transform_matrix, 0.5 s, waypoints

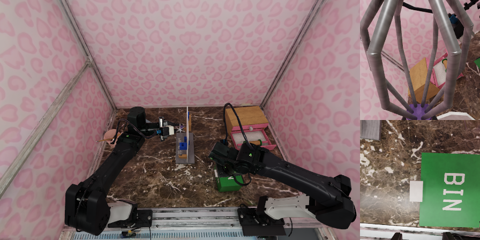R 153 -127 205, 30 2 -95, 9 -100 1, 38. L 289 64 337, 14 -99 -10, -74 -3 -68, 17. Camera -114 59 873, 64 1 -77, -1 -100 -2
right matrix: 0.951 0.089 0.297 0.153 0.088 -0.996 0.016 -0.127 0.297 0.011 -0.955 0.205; gripper: 0.038
left matrix: -0.663 -0.736 0.137 0.289 -0.167 -0.033 -0.985 0.064 0.730 -0.676 -0.101 0.337; gripper: 0.017

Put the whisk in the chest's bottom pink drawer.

right matrix: 0.980 0.026 0.195 0.152 -0.042 -0.941 0.337 -0.118 0.192 -0.338 -0.921 0.246
left matrix: -0.869 -0.470 0.152 0.249 -0.087 -0.157 -0.984 0.005 0.487 -0.868 0.095 0.361; gripper: 0.004
